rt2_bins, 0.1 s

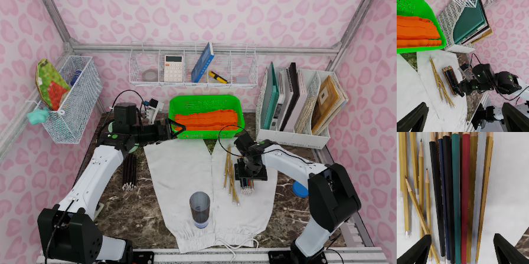R 301 -165 59, 14 -3 -99, -3 -100 2, 79. L 353 115 305, 38 -86 -34, -41 -48 77, 92. Camera -128 40 876, 64 0 -77, 0 -100 -1

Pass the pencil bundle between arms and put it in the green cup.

0 128 128 123 128 128 128 41 128 128 128 128 128 128 1
